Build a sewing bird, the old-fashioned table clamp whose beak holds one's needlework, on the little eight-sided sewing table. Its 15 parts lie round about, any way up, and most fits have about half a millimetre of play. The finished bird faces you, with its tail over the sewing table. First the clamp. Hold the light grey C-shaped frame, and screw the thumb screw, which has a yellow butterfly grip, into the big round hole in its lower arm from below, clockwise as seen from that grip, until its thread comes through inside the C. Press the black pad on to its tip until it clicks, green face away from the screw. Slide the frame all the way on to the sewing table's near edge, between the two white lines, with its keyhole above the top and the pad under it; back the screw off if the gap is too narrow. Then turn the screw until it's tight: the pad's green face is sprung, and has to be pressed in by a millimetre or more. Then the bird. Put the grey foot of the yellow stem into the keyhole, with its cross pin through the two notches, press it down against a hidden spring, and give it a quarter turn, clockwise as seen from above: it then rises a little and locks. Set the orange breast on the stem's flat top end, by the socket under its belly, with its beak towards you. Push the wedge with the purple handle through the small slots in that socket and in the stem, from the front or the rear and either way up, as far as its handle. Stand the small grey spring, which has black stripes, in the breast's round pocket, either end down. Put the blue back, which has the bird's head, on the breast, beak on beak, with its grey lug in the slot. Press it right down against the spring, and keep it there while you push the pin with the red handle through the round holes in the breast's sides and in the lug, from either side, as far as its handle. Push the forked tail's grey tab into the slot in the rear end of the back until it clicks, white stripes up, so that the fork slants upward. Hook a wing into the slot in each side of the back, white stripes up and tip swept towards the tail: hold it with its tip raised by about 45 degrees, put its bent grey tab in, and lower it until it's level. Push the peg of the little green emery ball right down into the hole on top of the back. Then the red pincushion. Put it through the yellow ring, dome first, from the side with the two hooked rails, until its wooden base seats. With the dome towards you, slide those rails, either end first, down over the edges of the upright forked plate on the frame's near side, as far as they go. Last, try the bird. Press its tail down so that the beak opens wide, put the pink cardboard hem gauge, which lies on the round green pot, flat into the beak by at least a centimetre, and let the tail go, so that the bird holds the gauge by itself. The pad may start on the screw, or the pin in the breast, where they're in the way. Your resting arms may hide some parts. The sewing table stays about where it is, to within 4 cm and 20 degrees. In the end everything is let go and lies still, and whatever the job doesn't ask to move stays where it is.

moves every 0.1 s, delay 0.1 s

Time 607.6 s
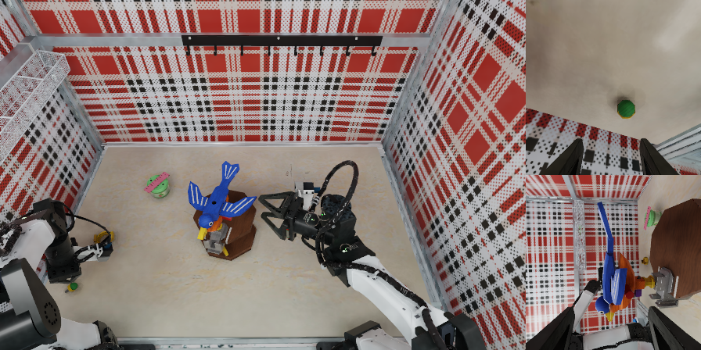C551 R502657353411509545508600496068 L372707330473596494543507410049

L508507486494500496500
L508507486494500496500
L508507487494500496500
L508507486493500496500
L508507486493500496500
L507507486494500497500
L507507487494500497500
L508507487494500496500
L508507486493500496500
L508507486493500496500
L508507486494500496500
L508507487494500496500
L508507487494500496500
L508507486494500496500
L508507486493500496500
L506516487491495501500
L505523487489491505500
L505524487489491506500
L503522487491492504500
L500518486494494503500
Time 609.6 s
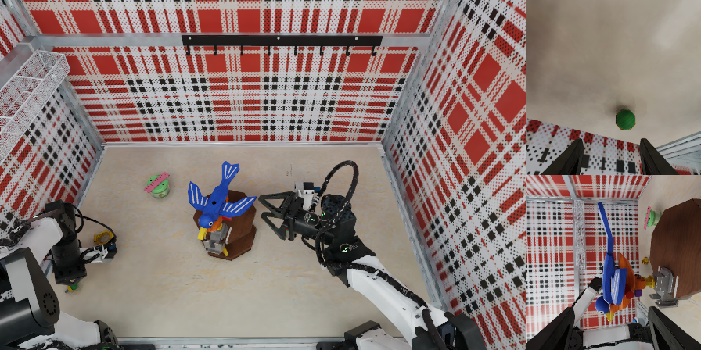C551 R502657353411509545508600496068 L371712330468594488548504412049

L500517486494495502500
L502517485494497500500
L502515486494497500500
L503513486494498499500
L503513486494498499500
